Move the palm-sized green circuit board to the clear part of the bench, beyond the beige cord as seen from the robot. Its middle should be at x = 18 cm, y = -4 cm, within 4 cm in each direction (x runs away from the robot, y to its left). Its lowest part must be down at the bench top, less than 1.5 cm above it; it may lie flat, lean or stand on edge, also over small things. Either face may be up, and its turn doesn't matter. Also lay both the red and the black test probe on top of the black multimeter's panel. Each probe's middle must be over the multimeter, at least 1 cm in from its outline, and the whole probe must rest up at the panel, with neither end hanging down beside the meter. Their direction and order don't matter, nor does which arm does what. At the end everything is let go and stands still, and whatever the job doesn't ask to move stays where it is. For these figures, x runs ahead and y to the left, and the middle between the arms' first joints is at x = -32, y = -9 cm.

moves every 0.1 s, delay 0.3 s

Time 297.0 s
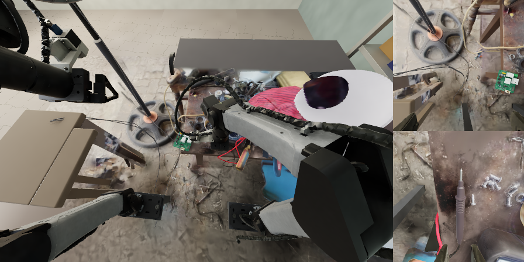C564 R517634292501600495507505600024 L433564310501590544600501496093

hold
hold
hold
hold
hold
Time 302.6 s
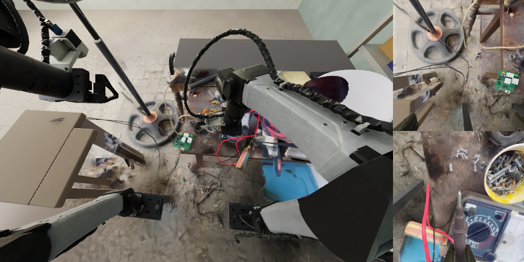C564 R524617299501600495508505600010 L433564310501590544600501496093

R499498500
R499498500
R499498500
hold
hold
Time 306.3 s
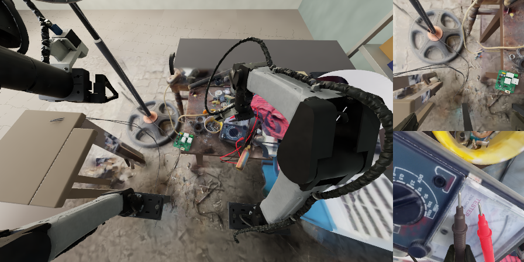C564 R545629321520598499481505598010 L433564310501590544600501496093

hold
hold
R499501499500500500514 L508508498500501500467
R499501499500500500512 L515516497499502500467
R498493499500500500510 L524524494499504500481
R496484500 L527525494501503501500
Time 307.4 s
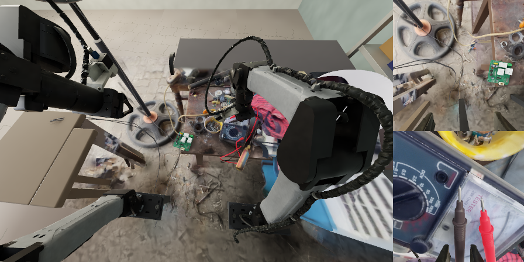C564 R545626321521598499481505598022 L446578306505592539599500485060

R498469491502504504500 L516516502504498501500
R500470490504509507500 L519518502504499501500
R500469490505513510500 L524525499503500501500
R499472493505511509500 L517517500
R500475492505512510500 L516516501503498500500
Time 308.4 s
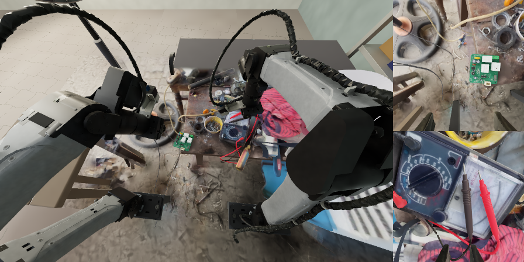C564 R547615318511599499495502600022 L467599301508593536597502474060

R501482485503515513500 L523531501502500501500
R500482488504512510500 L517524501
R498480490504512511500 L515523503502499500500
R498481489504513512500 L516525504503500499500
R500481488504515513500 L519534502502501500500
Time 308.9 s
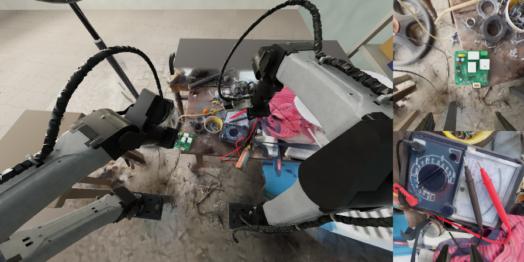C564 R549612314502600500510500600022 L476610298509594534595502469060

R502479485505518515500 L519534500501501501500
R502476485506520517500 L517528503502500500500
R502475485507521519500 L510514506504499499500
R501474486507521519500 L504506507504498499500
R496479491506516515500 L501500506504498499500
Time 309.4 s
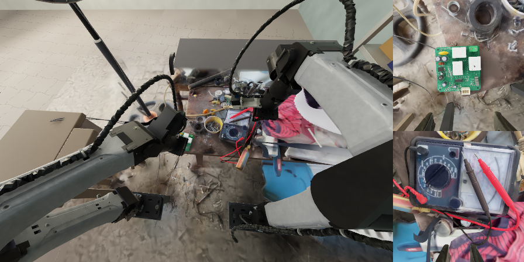C564 R551608310490599503527500596022 L483622296510594532594502465060

R495481493506514514500 L499500505503498500500
R495482494506513514500 L497501503
R497482494506514513500 L497501501
R497481497506511511500 L497501501
R495482498506510510500 L498501500
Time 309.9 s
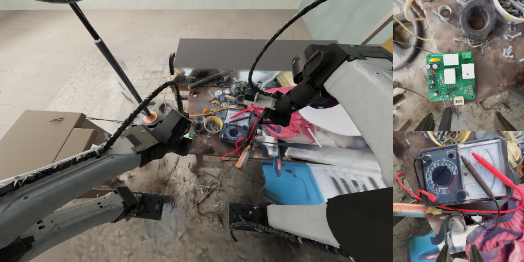C564 R554603306477597510546502589022 L484623297512593535594501465060

R496483497506509510500
R497484495506510510500
R497482496506510510500
R496483498506508509500
R494485500506506507500
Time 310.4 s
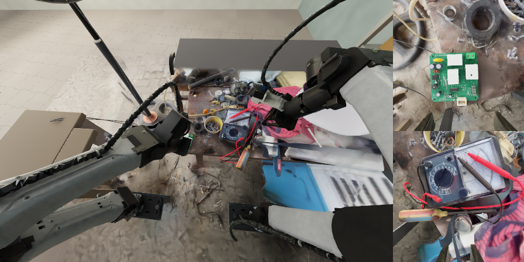C564 R556601304470594515556504583022 L484623298510593536594503467060

R493487500505504506500
R493488501505503504500
R494488502505502504500
R494488502505502503500
R495489502504501503500
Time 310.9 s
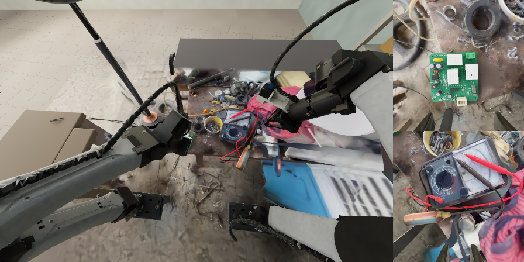C564 R556599303467593518561506579022 L484623298510593536594503467060

R497493501503501502500
R499497501
hold
hold
hold
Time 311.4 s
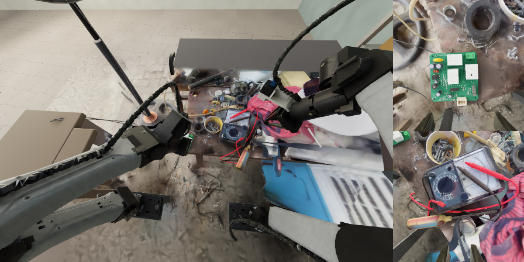C564 R554596304465591522562505579022 L484623298510593536594503467060

hold
L502508506
L505517513
L507524517
L507525517499500500500
L506519516
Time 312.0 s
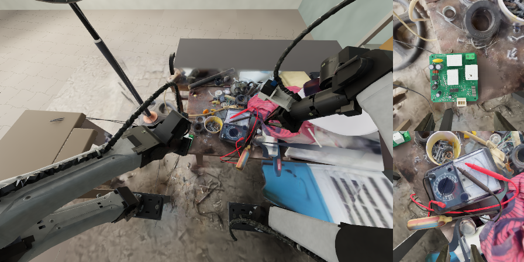C564 R554596304464591523562505578022 L484625298510593536594503467060

L507514515
L506510511
L504510508
L502510507
L502511506
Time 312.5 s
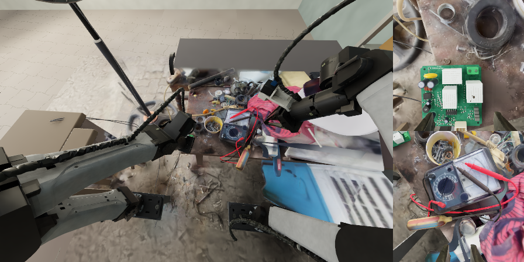C564 R555596304464591523562505578022 L486633303509593535595503468060

L502511505
L502511505
L501511504
L500508503
L500506502
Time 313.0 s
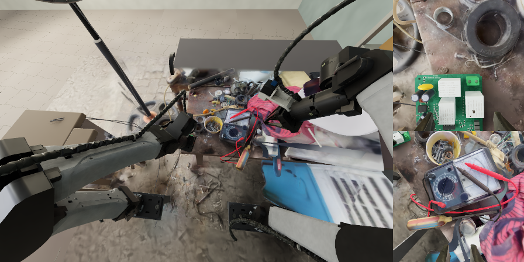C564 R555596304464591523562505578022 L487636305509593536595503468060

L500503502
L500504502
L499504501
L499504501
L500503500
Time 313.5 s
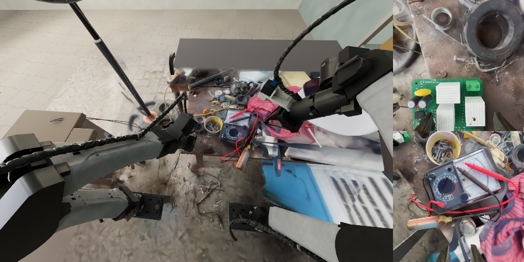C564 R555596304464591523562505578022 L488637305510593537595503468060

hold
hold
hold
hold
hold
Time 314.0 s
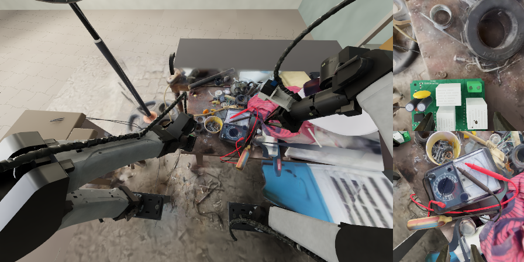C564 R555596304464591523562505578022 L487638305510593535594503467060

L500500501501499500477
L500500501501499500477
L499500501500499500487
L499500500500499500492
L499500500500499500492
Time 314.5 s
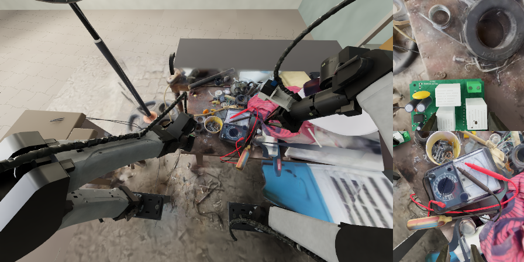C564 R555596304465591523562505578022 L488638306510593535594502467046

L499500500500499500492
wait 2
L499490500
L499481500
L499462500
L501443502
L503440504
L501449501
L495473495
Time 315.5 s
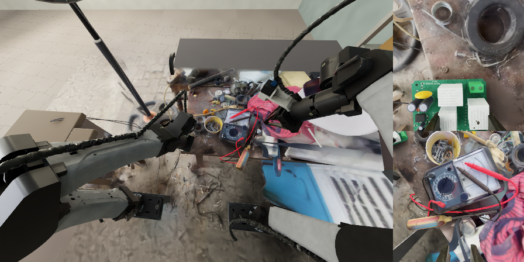C564 R555596304465591523562505578022 L487632305509593534594503467046

L494488493498500502490
L496492496
L499490499
L500489501
L500489501
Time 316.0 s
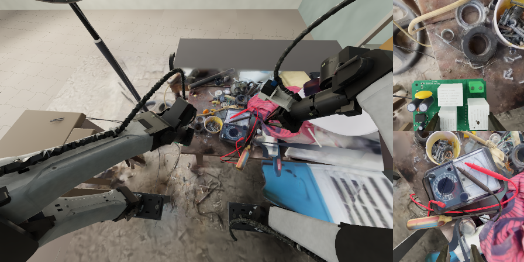C564 R555596304465591523562505578022 L488622305509593534594503467045

L501489502
L501491503
L502494503
L501497502
hold
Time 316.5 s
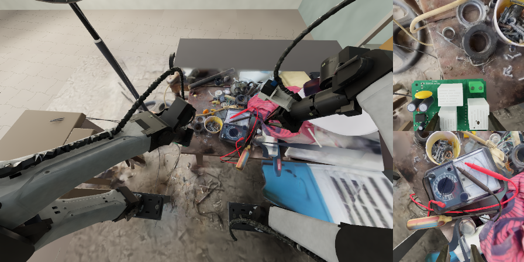C564 R555596304465591523562505578022 L487620305510593535594503467045

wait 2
L503499512
L506499523
L510500536
L512506540
L513508541498503501490
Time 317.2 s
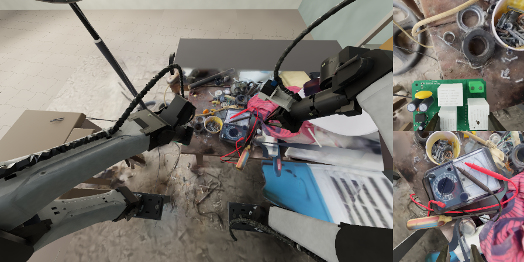C564 R555596304465591523562505578022 L488618308511592537595502468045

L511508528498504500490
L512506528498505500490
L513507530498505500490
L515508539498504500490
L511510528497504500490
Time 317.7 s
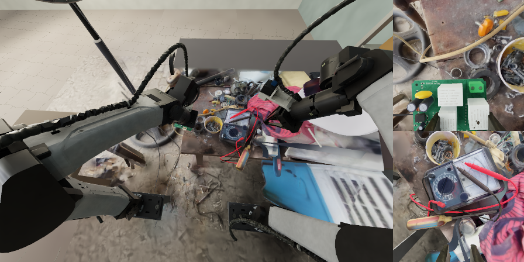C564 R555596304465591523562505578022 L491617323509592538595503469045

L510512526496504500490
L511512527496504501490
L513512536496504500490
L510513525496504501490
L509515524495504501490
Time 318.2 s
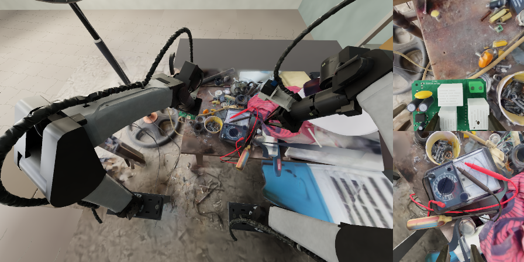C564 R555596304465591523562505578022 L496616338510592539595503468045

L510517525495504501490
L513518535495504500490
L509520524495503500490
L508530519495503501490
L507537514494503501490
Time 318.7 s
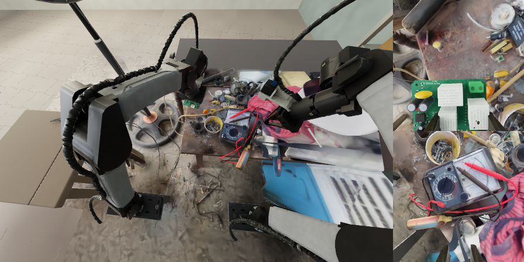C564 R555596304465591523562505578022 L500616354511591540594503467045

L508536514495503501490
L506540509495503500490
L504538503496503500490
L505535503497503499490
L505535503498503499490
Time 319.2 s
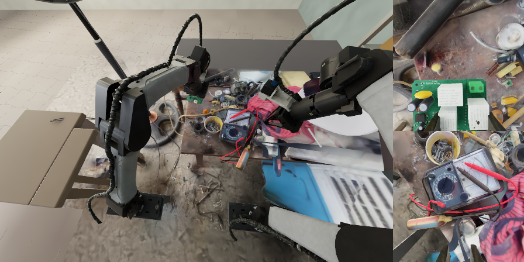C564 R555596304465591523562505578022 L502623361510592537594504466045

L504532500497502499490
L503533498497502500490
L503532497497502500490
L503533496497502500490
L503534496496502500490
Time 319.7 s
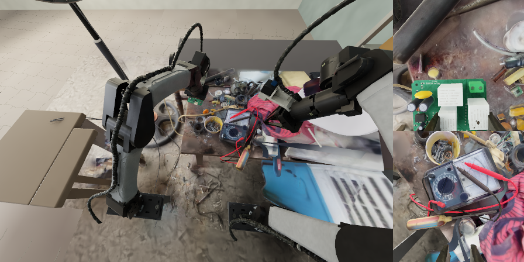C564 R555596304465591523562505578022 L503628363510592538594504466045

L503534495496502500490
L503534495496502500490
L502531495496502500490
L502528495496502500490
L503526495496502500490
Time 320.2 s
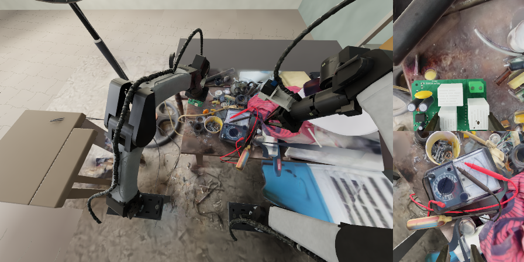C564 R555596304465591523562505578022 L503631363510592538594504466045

L502525495496502500490
L502525494496502500490
L502522494496502500490
L501514495497502500490
L502504499
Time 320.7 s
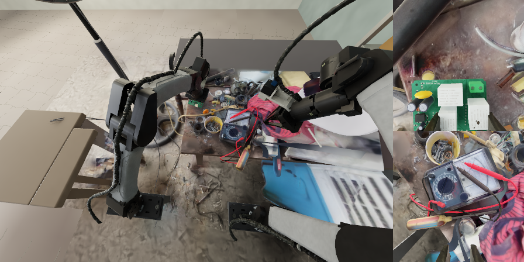C564 R555596304465591523562505578022 L503635363510592537594504466045

L501504498
L500504497
L500503497
L500503497
L500503497
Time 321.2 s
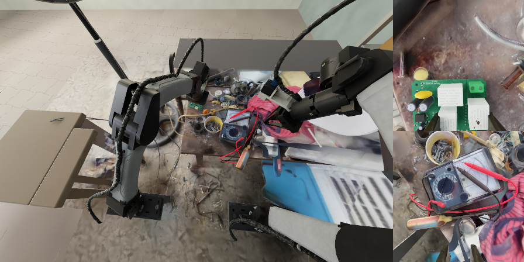C564 R555596304465591523562505578022 L503638363511593536593503464045

L500503497
L500503497
L500503497
L500503498
L500502498
L500502498
L500502498
L499502498
L499502498
L499502498
L499502498
L499502498
L499502498
L499502498499500500515
L499502498500500500515
L500501499500500500512
L499494504
L499495504
L498495504
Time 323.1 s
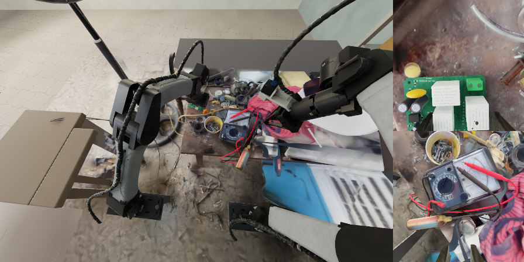C564 R555596304465591523562505578022 L504640361512594533593502463059

L497485501
L496475498
L493456489
L490437481503499501500
L489420475504499500500
L494426488508499498500
L493428485508499498500
L493444485506498499500
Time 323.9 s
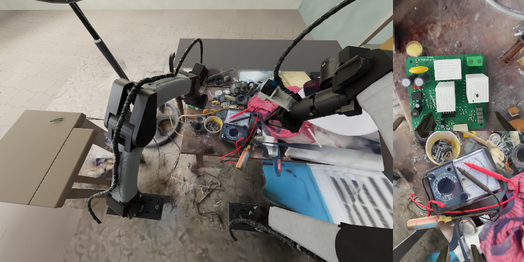C564 R555596304465591523562505578022 L500633355509595528593502463059

L492451483504498500500
L495459491506498499500
L499465497507498499500
L501471501507499498500
L502474504507499498500
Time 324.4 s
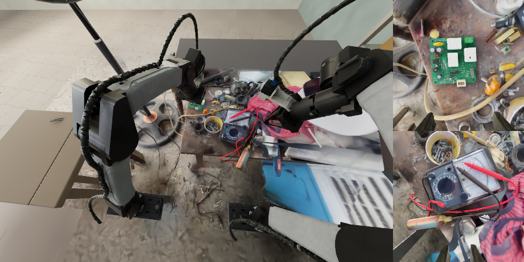C564 R555596304465591523562505578022 L497618349510595529593502463059

L502474505507498498500
L502473506508498498500
L502475505507499498500
L501479505506499499500
L500488505504499500500
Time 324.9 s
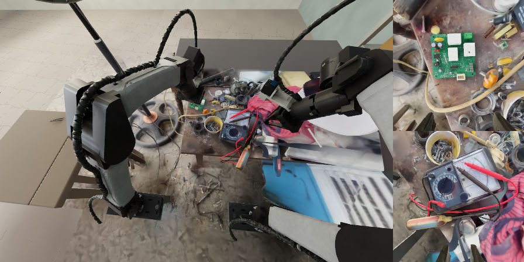C564 R555596304465591523562505578022 L497616347510595530593502463059

L500496505
L501498505
L502499504
L502501503
L501504500
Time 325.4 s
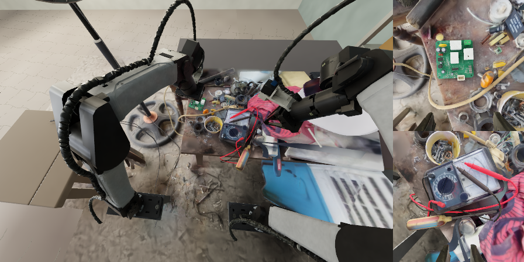C564 R555596304465591523562505578022 L497610348511593535593503464059

L500505500
L500505500
L500505500
L500505500
L500505500
L500504500
L500504500
L500502500
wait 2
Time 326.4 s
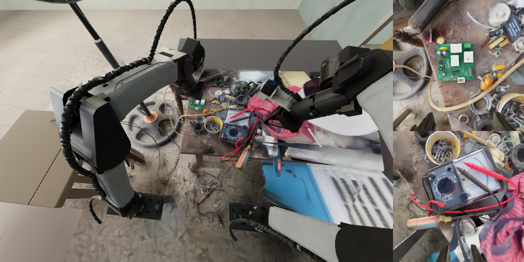C564 R555596304465591523562505578022 L497610349511593535593503464059

hold
hold
hold
hold
hold
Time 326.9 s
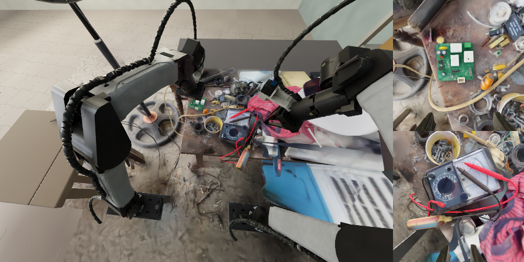C564 R555596304465591523562505578022 L497610349511593535593503464059

hold
hold
hold
hold
hold
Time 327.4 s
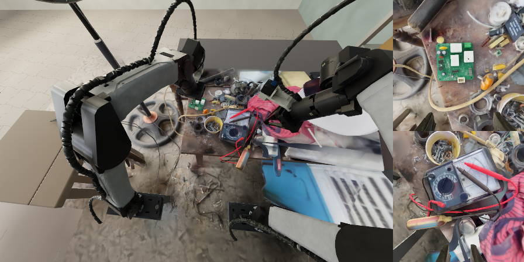C564 R555596304465591523562505578022 L497610349511593535593503464059

hold
hold
hold
hold
hold
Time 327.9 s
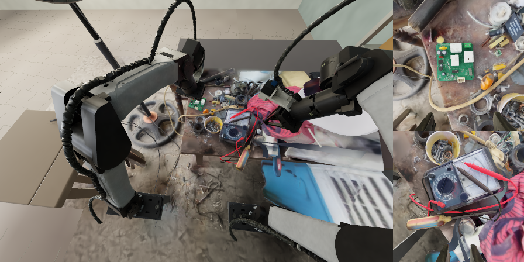C564 R555596304465591523562505578022 L497610349511593535593503464059

done
